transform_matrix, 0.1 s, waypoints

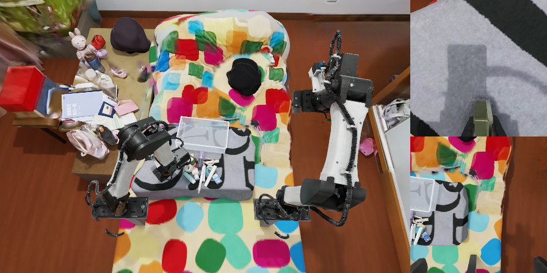R 276 -350 480, 47 2 -88, 2 -100 -1, 94. L 199 185 35, 24 28 -93, 71 -70 -3, 13. Camera -188 -24 1132, 47 1 -88, 1 -100 -1
right matrix: 0.884 0.022 0.467 0.276 0.016 -1.000 0.017 -0.350 0.467 -0.007 -0.884 0.480; gripper: 0.094
left matrix: 0.665 0.709 0.235 0.199 0.653 -0.705 0.277 0.185 0.362 -0.031 -0.932 0.035; gripper: 0.013

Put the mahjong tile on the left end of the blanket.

right matrix: 0.884 0.022 0.467 0.276 0.016 -1.000 0.017 -0.350 0.467 -0.007 -0.884 0.481
left matrix: 0.662 0.697 0.274 0.209 0.645 -0.717 0.265 0.181 0.381 0.001 -0.924 0.037; gripper: 0.000
